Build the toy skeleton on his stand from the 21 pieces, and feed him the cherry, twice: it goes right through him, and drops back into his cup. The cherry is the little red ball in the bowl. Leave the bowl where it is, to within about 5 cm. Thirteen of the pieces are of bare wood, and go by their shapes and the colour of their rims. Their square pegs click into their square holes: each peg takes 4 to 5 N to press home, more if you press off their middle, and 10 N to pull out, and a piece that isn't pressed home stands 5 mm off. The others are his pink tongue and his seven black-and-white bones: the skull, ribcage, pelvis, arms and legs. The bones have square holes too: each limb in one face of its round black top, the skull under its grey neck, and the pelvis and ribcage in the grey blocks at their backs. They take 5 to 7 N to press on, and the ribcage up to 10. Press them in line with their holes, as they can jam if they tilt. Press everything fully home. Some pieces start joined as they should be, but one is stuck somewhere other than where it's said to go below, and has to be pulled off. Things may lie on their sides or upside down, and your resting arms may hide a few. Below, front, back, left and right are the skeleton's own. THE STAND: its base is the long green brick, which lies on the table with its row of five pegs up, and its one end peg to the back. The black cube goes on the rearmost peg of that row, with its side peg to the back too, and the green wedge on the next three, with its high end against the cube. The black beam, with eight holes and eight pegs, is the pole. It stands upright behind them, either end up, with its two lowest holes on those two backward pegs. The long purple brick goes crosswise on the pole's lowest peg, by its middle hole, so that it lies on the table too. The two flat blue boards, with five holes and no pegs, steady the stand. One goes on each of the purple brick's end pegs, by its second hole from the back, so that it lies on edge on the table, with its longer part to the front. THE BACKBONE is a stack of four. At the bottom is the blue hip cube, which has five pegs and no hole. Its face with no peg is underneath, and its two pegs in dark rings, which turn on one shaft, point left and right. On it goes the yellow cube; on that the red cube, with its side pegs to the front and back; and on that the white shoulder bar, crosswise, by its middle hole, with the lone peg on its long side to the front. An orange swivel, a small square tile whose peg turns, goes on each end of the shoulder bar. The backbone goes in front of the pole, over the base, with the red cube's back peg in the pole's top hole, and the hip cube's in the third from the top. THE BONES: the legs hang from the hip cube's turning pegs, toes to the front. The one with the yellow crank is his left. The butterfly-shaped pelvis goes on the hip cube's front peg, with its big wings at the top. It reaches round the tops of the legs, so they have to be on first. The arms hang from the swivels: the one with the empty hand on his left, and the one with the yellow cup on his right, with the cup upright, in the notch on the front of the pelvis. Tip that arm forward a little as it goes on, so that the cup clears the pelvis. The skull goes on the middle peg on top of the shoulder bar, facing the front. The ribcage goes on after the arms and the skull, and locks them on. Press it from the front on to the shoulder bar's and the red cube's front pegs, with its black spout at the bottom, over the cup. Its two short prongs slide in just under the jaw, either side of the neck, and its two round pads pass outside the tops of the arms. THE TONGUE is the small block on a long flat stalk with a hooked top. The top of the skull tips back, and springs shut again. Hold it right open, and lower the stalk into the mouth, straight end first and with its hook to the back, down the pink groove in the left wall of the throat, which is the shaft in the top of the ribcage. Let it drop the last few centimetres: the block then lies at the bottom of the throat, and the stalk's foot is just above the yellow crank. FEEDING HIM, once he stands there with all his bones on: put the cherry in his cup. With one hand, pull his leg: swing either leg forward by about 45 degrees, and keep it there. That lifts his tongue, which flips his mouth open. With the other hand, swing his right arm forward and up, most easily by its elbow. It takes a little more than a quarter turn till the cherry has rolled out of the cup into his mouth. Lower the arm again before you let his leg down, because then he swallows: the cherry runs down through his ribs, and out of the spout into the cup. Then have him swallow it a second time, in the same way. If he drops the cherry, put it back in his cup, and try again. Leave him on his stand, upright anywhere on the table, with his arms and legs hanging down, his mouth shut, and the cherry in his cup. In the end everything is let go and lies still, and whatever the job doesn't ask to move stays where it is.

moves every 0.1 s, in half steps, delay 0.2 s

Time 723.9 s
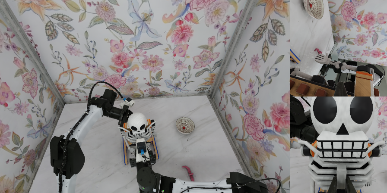C546 R494652331483497599599501517012 L492658359594529482529404496000

R501500508 L505496490
R501500508 L505496490
R501500508 L505496490
R501500508 L505498488
R501500508 L505498488
R501500508 L505498488
R503498512496506500490 L507492480
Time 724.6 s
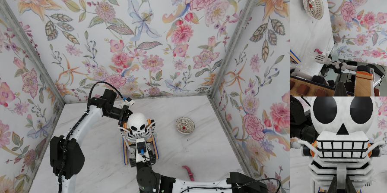C546 R493652331483497599599500517012 L492658359594529482529404495000

R505496516492512500490 L510488473496500500500
R509500517500514500490 L518486463490510497500
R515504517510514503490 L527484456484520497500
R523502519506506502490 L529484448472516494500
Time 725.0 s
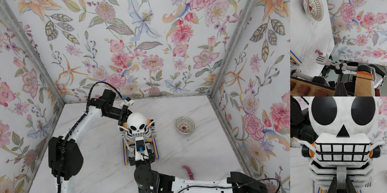C546 R492651332484499599599500516012 L492657359594530485529405492000

R531498524498498502490 L528488440463506490500
R525500512502494500490 L523498449464508492500
R520504503510496503490 L522504463470514496500
R520502505502510502490 L526500466478512499500
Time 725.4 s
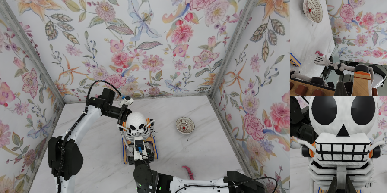C546 R492652333481498598598500519012 L491656359594530485529405492000

R516496505492518500490 L522496465490506497500
R515498509498520500490 L525494451486512497500
R521502515508520502490 L536490440478524497500
R521504511508514502490 L533494452476520499500
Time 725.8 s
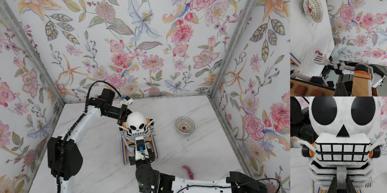C546 R492651333483499598598500517012 L491656360594530486529405490000

R522502503506508502490 L527498460476514497500
R520502497502502500490 L518500463476508495500
R518502495500500500490 L516502469478504495500
R516502493 L514504473480502497500
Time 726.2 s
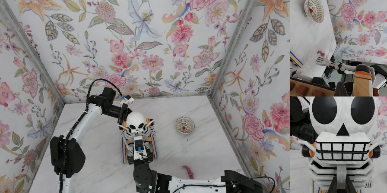C546 R492652333485496599599501515012 L492656360593531483530405488000

R514502493498498498490 L511506479482500499500
R514500493 L513506481482502501500
R513502491 L511508485484502501500
R511502489500498500490 L509510491488502501500
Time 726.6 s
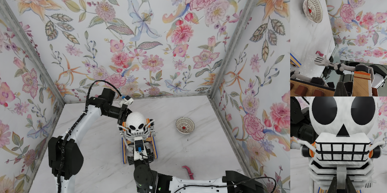C546 R492652333484497599599500516012 L491656360594530484528405490000

R511502489 L508510493490502501500
R511502489 L508510493490502501500
R511502489 L509510491490502501500
R511502489 L509510491488502501500
R509502489 L507512490488502501500
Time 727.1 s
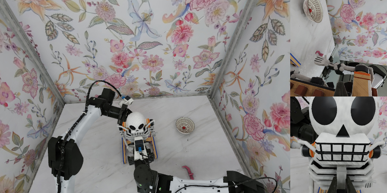C546 R492652333483497599599500517012 L491656360594530484529405491000

R507502490 L506510492490502501500
R506502494 L506510494490502501500
R506502494 L506510494492502501500
R506502494 L506510494492502501500
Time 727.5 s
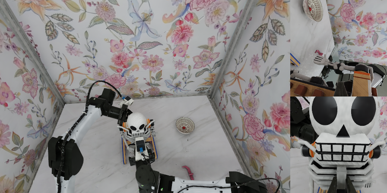C546 R493652332482497598598501518012 L492656359594530483529405493000

R506502496 L506510494492502501500
R506502496 L506510494492502501500
R506502496 L506510496492502501500
R504502494 L506510496492502501500
R504502494 L506510496492502501500
R506502496 L506510496494502502500
R506502496 L506510496494502502500
R504502496 L506510496494502502500
R502500498500502500516 L506510496494502502500
R500500500500500500516 L506510498494502502500
R500500500500500500513 L506508498
L506508500
R504502468 L508510502
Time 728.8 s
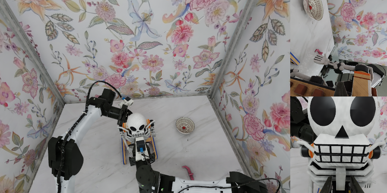C546 R493652332482497598598501518026 L491656358594530483529405495000

R510502438 L508510504
R509502444 L508510504
R512492443498496500500 L508510504
R514484439498492498500 L508510504
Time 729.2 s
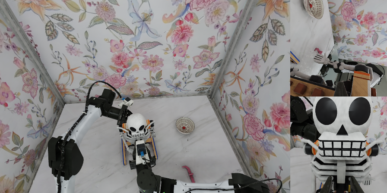C546 R493651325479496598598502521026 L491656358594530482530405495000

R512482429498488498500 L508510504
R511476425498478494500 L503504520502500500500
R512478429499472490500 L498500538506498500500
R510484440499474486500 L493498544508498499500
